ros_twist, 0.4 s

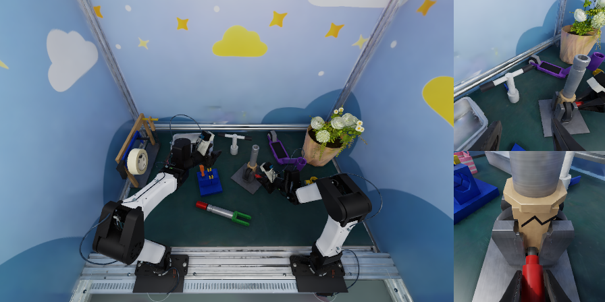R 377 -118 55, 59 67 -45, 75 -66 -1, 20. L 400 104 250, 70 -66 -28, -69 -73 -1, 54. Camera -142 54 870, 65 0 -76, 0 -100 0

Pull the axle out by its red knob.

right_twist: {linear: {x: -0.040, y: -0.046, z: 0.000}, angular: {x: 0.00, y: 0.00, z: 0.00}}
right_gripper: {position: 0.015}
left_twist: {linear: {x: 0.000, y: 0.000, z: 0.000}, angular: {x: 0.00, y: 0.00, z: 0.00}}
left_gripper: {position: 0.055}
